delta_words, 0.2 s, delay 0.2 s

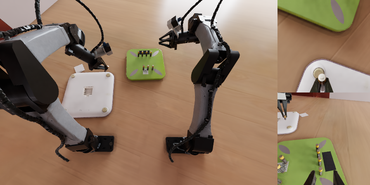R 128 408 492, -94 30 16, 16 -5 99, 27. L -192 457 344, 49 87 9, 39 -12 -91, 9. Camera 556, 0 92 38, 100 0 0

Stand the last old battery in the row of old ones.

R right 1 down 12 near 3 tipnear 3 tipleft 1 open 1 L right 137 up 19 away 39 tipaway 17 cw 15 tipright 36 close 9
